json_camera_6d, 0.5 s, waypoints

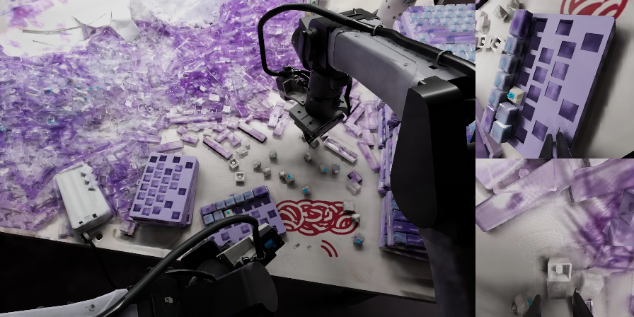R 158 -48 643, 8 50 86, 81 -54 24, 24. L -15 154 543, 21 -22 95, 61 79 4, 2. Camera 571, -7 -50 -86
{"right": {"position": [0.158, -0.048, 0.643], "rotation": [-0.579, -0.680, 0.450, 0.811, -0.535, 0.236], "gripper": 0.024}, "left": {"position": [-0.015, 0.154, 0.543], "rotation": [0.762, -0.574, -0.300, 0.612, 0.790, 0.043], "gripper": 0.002}}

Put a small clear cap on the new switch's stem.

{"right": {"position": [0.158, -0.045, 0.649], "rotation": [-0.587, -0.675, 0.448, 0.806, -0.541, 0.240], "gripper": 0.024}, "left": {"position": [-0.017, 0.166, 0.548], "rotation": [0.779, -0.565, -0.273, 0.590, 0.807, 0.012], "gripper": 0.002}}
